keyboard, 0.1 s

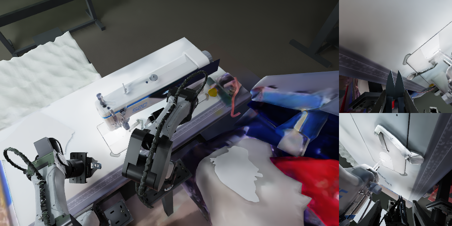R -91 726 393, -67 73 10, 45 51 -73, 45. L -295 770 270, 29 87 39, -2 -41 91, 24. Camera 862, -2 84 54, 100 2 0

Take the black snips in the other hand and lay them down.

R> d7 f1 w7 i2 L> a1 f1 w1 e1 j2 x5
